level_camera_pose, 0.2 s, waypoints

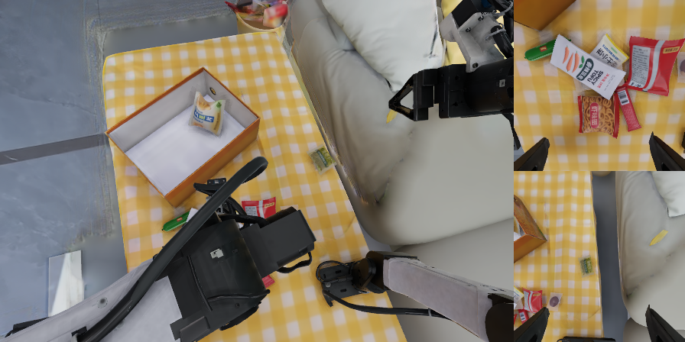R 295 303 242, -11 88 46, 98 3 18, 92. L -13 465 22, -3 99 17, 98 0 18, 91. Camera 612, 9 93 35, 100 -9 0
R574576311489588546598503518092 L497616255497599517598500518091

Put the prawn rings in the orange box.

L497621244497599513596500527092
